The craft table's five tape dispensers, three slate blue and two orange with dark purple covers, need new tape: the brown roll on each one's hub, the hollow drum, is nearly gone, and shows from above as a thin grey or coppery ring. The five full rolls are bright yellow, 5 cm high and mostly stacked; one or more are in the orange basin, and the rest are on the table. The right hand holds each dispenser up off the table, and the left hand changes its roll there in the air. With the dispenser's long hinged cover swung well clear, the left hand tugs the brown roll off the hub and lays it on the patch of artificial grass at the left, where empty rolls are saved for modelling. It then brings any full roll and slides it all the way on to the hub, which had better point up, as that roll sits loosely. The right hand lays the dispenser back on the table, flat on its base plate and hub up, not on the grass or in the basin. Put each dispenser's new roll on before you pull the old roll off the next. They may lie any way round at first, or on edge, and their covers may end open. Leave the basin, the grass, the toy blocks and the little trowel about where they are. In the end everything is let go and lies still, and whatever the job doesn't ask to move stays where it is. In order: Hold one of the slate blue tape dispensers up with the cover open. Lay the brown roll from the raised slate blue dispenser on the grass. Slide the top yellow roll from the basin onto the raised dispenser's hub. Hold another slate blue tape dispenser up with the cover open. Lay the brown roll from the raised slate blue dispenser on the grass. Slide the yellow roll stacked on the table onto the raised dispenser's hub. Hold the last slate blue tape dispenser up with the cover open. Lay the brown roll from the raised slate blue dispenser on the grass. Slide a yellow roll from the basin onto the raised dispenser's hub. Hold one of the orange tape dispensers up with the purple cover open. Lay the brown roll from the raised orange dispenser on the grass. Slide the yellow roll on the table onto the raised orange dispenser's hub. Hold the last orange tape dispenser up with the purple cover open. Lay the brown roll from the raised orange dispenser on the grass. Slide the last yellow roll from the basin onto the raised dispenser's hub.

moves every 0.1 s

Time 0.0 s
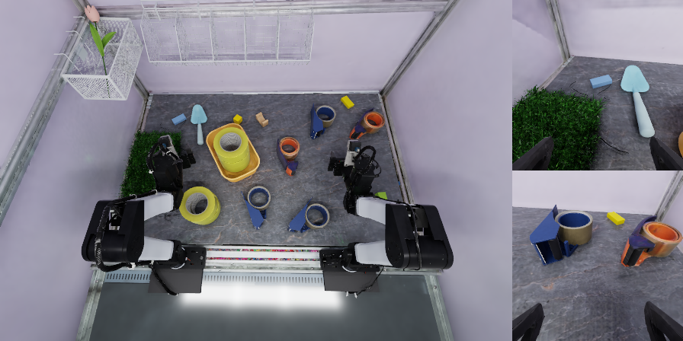C568 R579698351505541591600492498092 L416689355477530593597503523092

R487499492494499500460
R474499485489499500460
R466496480486499500460
R465495479484500500479
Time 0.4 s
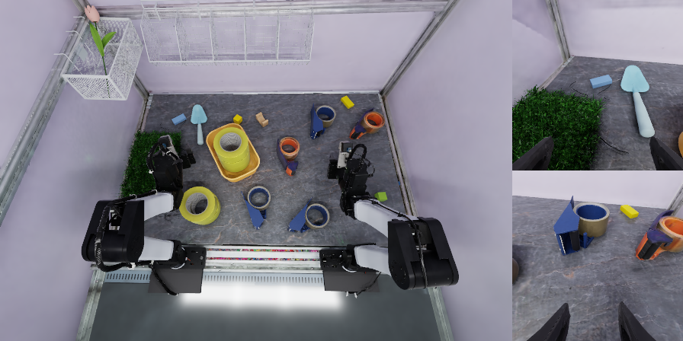C568 R569697346501548588600492504039 L416689355477530593597503523092

R469500477481503499487
R472504475480504499500
R472505473479504498500
R473504471479504498500
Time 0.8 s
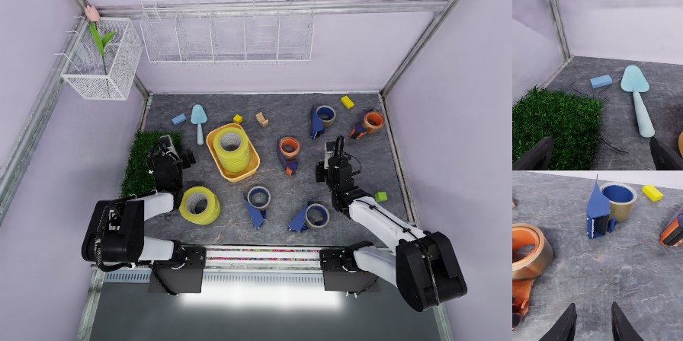C568 R556697340499563578599493508032 L416689355477530593597503523092

R474501472480504498500
R473499472481504499500
R473499472481505498500
R473501472481505498500
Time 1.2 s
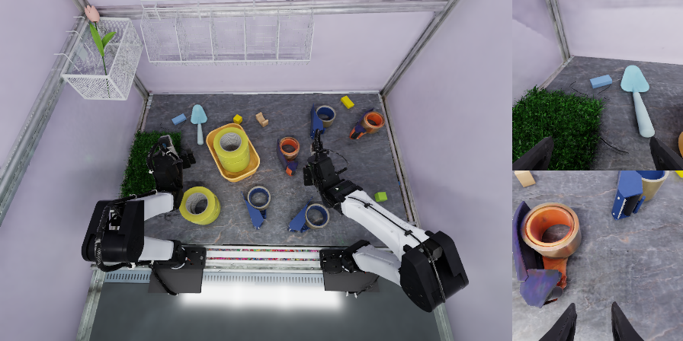C568 R544696333497576565599495510032 L416689355477530593597503523092

R473503471480504497500
R474503470479504497500
R474501471480504497500
R472500470480503497500
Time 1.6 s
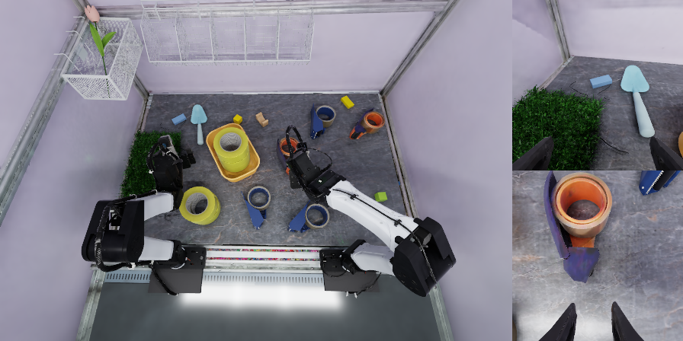C568 R532695326498586551599496511032 L416689355477530593597503523092

R470500468480502497500
R471501468480502497500
R470500468479502498500
R471500467479502498500
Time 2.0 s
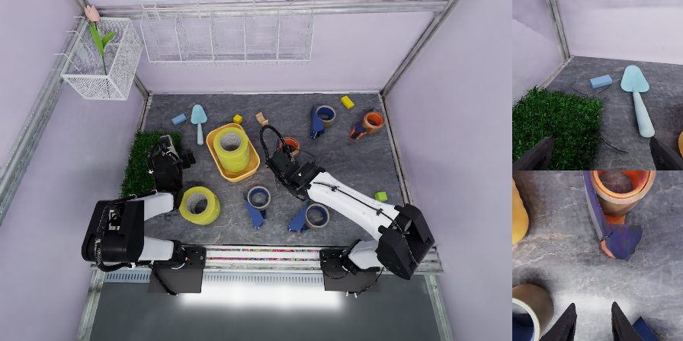C568 R520695320498594535599497513032 L416689355477530593597503523092

R473499468480502498500
R483500473484501497500
R487500476486501497500
R489500479488501497500
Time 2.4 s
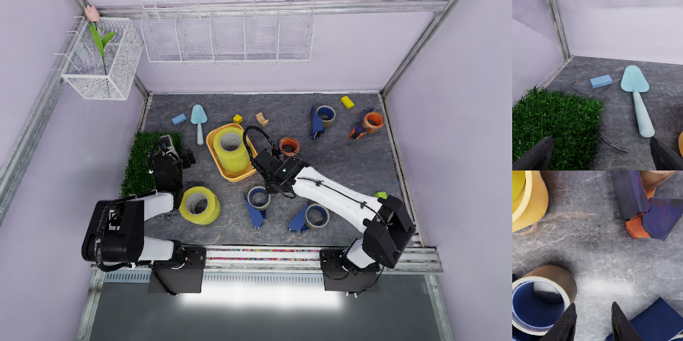C568 R512694314498598522599499513032 L416689355477530593597503523092

R487499481489501498500
R488498482490500498500
R492498484491500498500
R494498486492500498500
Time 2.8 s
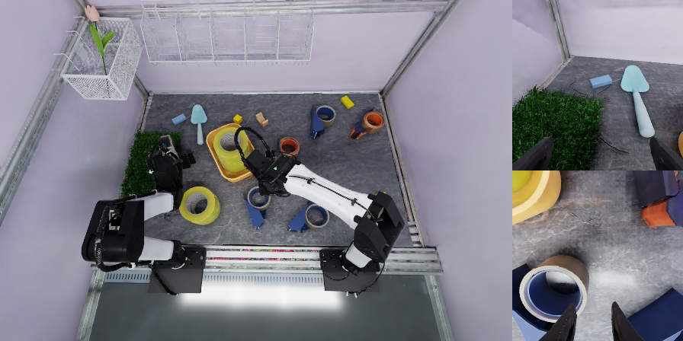C568 R508694311498599514599500513032 L416689355477530593597503523092

R494499487493500497500
R494499488493500497500
R494499488494500498500
R496499489494500498500
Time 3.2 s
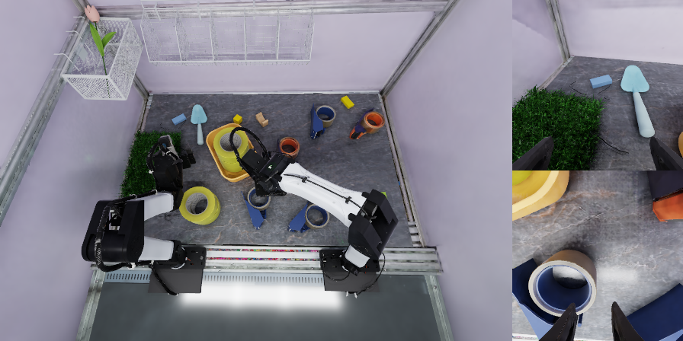C568 R505694309497599510599501513032 L416689355477530593597503523092

R498498490495500498500
R499499492496500498500
R501499493497500497500
R501499494498500498500
